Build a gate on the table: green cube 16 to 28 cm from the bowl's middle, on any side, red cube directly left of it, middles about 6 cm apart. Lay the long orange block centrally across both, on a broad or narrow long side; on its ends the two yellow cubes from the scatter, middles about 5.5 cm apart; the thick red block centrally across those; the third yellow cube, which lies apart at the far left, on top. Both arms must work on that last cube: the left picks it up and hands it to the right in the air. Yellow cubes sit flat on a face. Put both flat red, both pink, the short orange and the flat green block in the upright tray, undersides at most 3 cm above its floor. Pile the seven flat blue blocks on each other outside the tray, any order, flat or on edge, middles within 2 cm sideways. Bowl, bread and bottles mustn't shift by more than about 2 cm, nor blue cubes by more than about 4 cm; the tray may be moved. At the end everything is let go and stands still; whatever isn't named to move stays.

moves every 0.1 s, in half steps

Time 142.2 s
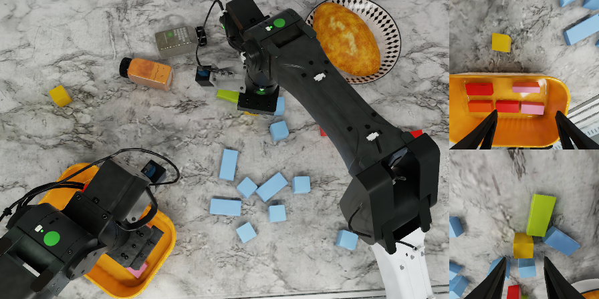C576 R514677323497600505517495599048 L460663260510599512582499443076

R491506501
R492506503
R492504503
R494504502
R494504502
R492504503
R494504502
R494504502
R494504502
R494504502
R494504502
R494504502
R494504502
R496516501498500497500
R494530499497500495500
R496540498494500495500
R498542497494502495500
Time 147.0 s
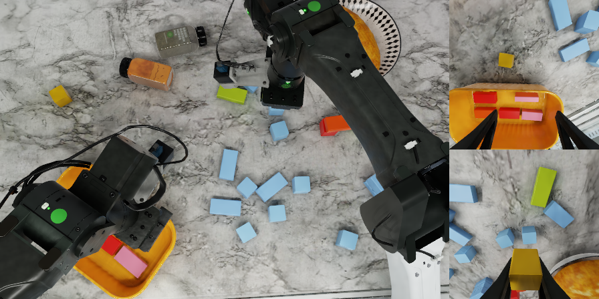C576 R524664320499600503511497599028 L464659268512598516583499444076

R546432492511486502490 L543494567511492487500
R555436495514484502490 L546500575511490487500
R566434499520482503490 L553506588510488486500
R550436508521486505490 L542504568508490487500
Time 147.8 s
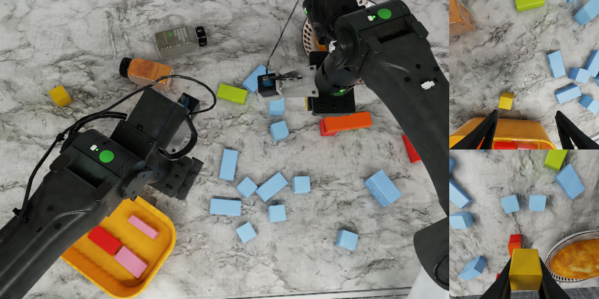C576 R542661315499600506498494600029 L477662288518596523586496450076

R566514502517478500490 L553512590508486487500
R559520500514478500490 L551510589508486487500
R542522497509482499490 L551510589508486487500
R526520496502488499490 L551510589508486487500
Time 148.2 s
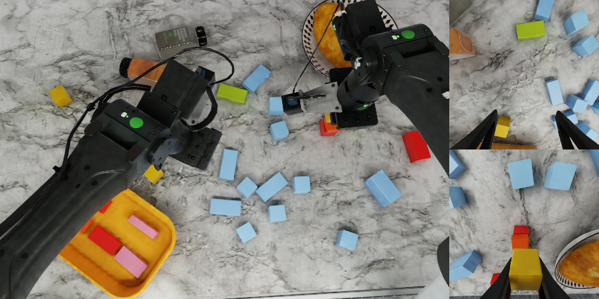C576 R552669312500600504491496600029 L485665301520594526589494455076

R515518494499492498490 L550512587508488487500
R508508497500494500490 L550514587508488487500
R506504498 L549514588508486487500
R506498501 L549514588506486488500
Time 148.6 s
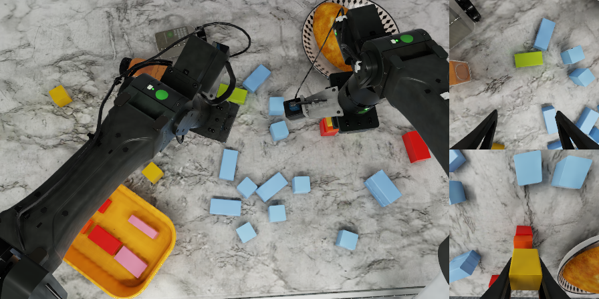C576 R552671311500600503488497599029 L492667314523592531591491459076

R504496502 L547516587508486487500
R504496502 L542518578506488488500
R504496502 L535520566506488491500
R504496502 L529518558506488491500
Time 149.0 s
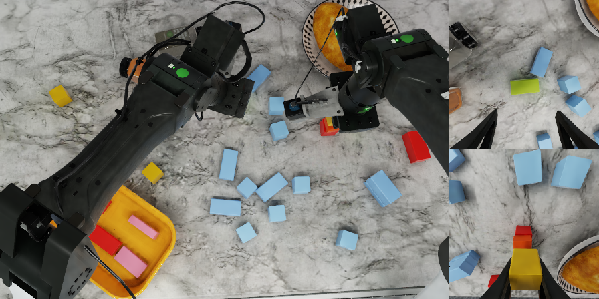C576 R552671311500600503488497599029 L499670324526590535592488463076

R504496502 L520514542504490492500
R504496502 L512518531503494493500
R503496500 L510522525
L509526523500496497500
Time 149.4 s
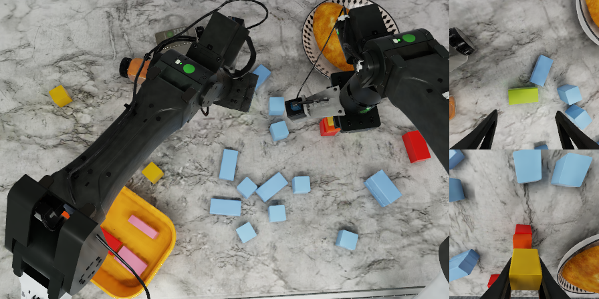C576 R553671312500600504488496599029 L501672327526590536593487465076

L508528521
L508526521
L506524518
L507522520500498497500
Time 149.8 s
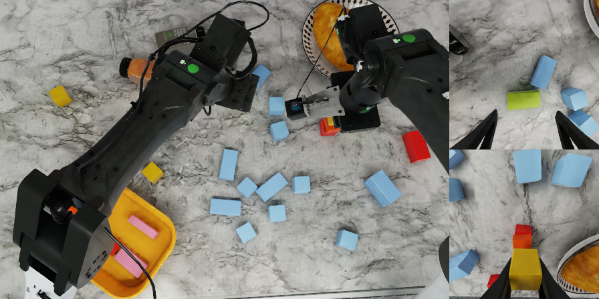C576 R553671312500600504488496599029 L502675328526590535593487465076

L507520520
L506516518
R500496500 L502512513
R500496500 L502508513
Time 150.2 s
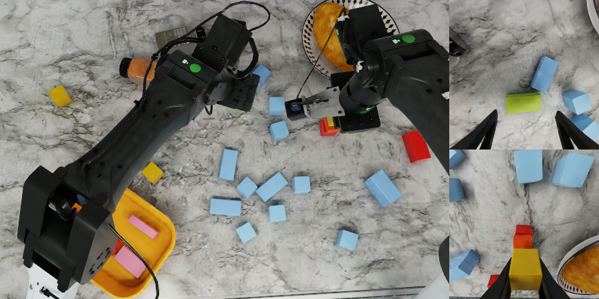C576 R553671311500600503488497599029 L502676329526590535593487465076

R500496500 L502508513
R501494502 L502508513
R501494502 L502508513
R500494500 L502508513
R500494500 L502508513
R498494501 L502508513
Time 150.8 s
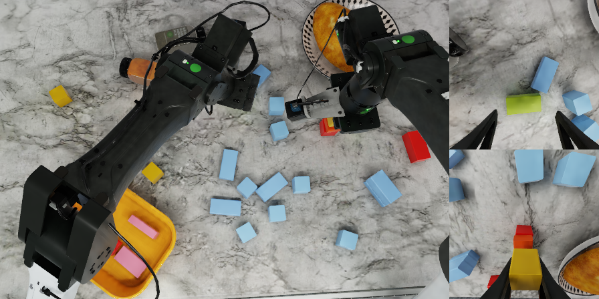C576 R553671311500600503488497599029 L502677329526590535593487465076

R500492503 L501506512
R500492503 L501504512
R500492503 L501504512
R500492503 L503504510
R500492503 L501504512
R500492503 L501506509
R500492503 L501506509
R500494503 L501506509
R498494501 L501506509
R498494501 L501506509
R500496503 L501506509
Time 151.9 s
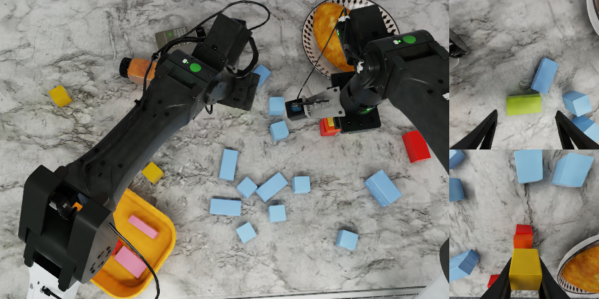C576 R553671311500600504488496599029 L502676329526590535593487465076

R500496500 L501506509
R498498501 L501506509
R500498500 L500506507
R500498500 L499504506
hold
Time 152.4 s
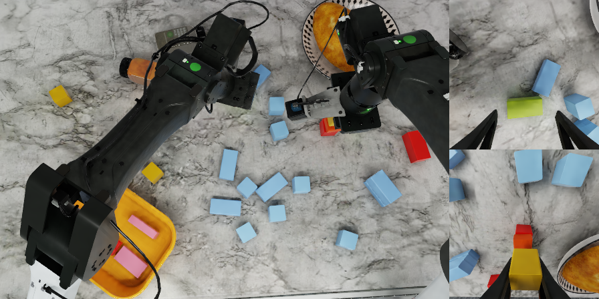C576 R553671311500600504488496599029 L502677330526590536593486466076

hold
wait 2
R504508502497500500490
R507516503496500498490
R507524503493500497490
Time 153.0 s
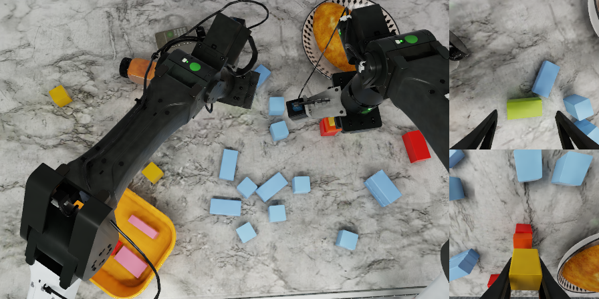C576 R553671312500600504488496599029 L502677331527589536593486466076

R506532501490500497490
R504536499490500497490
R504538499489498495490
R503536498490498497490
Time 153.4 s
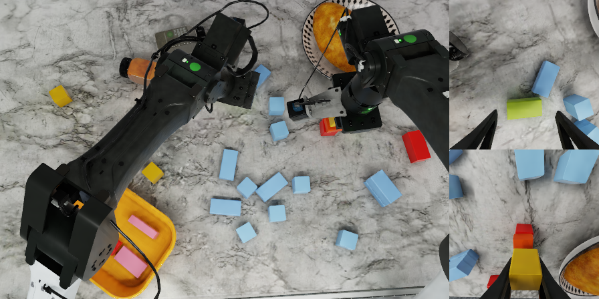C576 R554672311500600502488498599029 L502677331527589536593486466076

R502534499490498497490
R502530499490500497490
R502528499490500497490
R502526499493500497520
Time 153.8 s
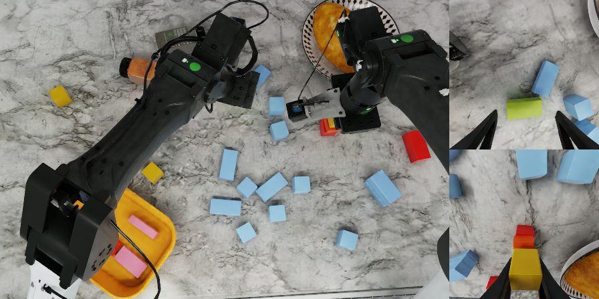C576 R554673311500600501487499599029 L502677331527589536593486466076

R503524500493500497520
R502522499493500497518
R502522499493500497500
R502522499493500497500
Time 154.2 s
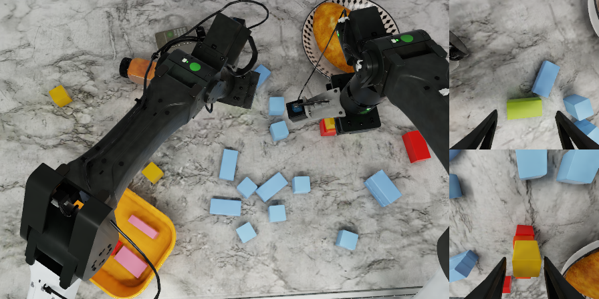C576 R554673311500600501487499599048 L502677331527589536593486466076

R502522499493500497500
R502522499493500497500
R502518499
R502502499499500498500 L496508498500496510500
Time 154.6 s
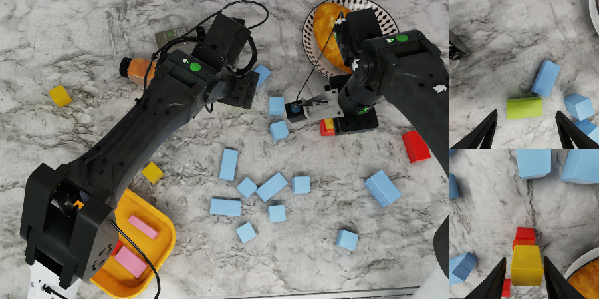C576 R554676311501600499487501599048 L502677330526590536593486466076

R502486499503500500500 L490516497500494520500
R504458492506500501500 L497520495501492522500
R505432487508500501500 L502514496502494520500
R503434488508500501500 L507502493503496515500
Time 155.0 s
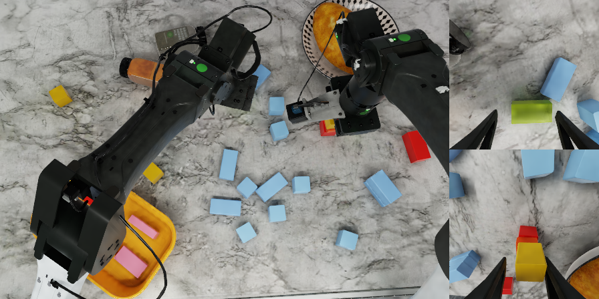C576 R554674310501600498487502599048 L500681331519592535595492469076

R517428490506500501500 L510492497504498509500
R527438490499500498500 L508488501503498505500
R535446487493500497500 L508490501
R531452485492500499500 L507492500
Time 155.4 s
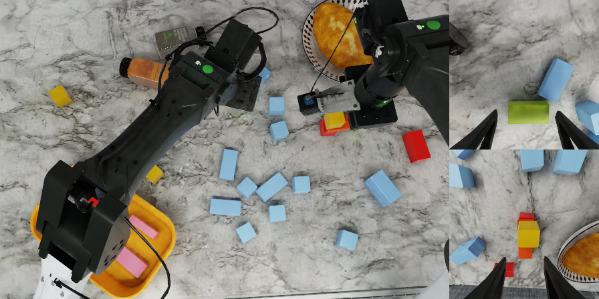C576 R558664311501600501489500599048 L502681331517592536595495470076

R527470486493498497500 L506494498
R523484491494498499500 L506494498
R519494496 L507492500
R518494502 L506492498
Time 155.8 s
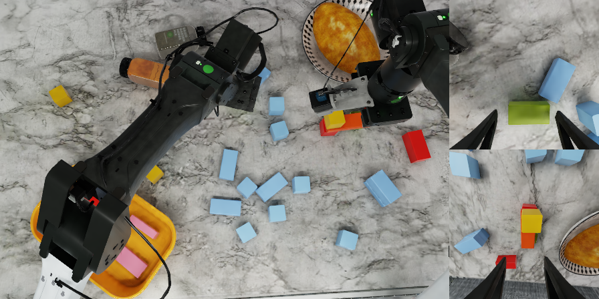C576 R562661311501600499489501599048 L502682331516592536595495470076

R515496504 L506490498
R513500505 L506492498
R512504503499498498500 L506490498
R508504501 L506492498
